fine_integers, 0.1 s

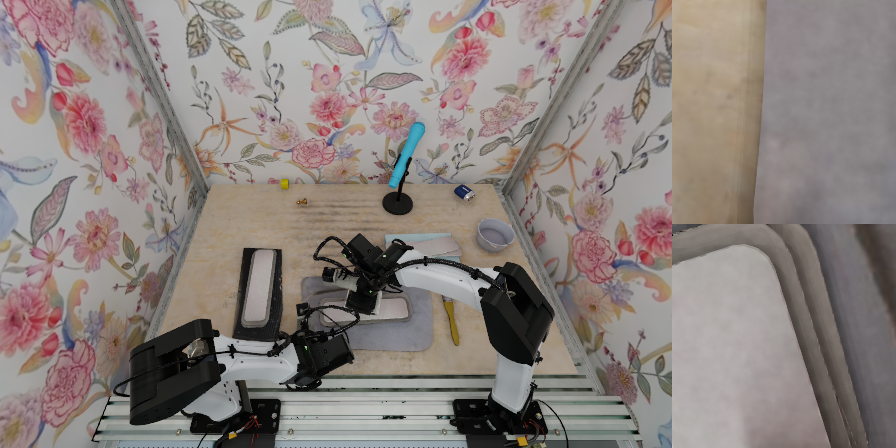R 268 25 70, 11 31 -94, 97 -24 3, 64. L 180 146 17, 65 8 -76, 16 -99 3, 39. Camera -124 67 863, 64 1 -77, 0 -100 -1
26768,2469,6987,-23039,-18077,-4163,6373,18048,14636,1674,-29073,-2563,-10863,3918

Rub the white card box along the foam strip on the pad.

27475,6793,6497,-22977,-18547,-4050,5330,17804,15889,980,-28599,-2403,-10829,3894
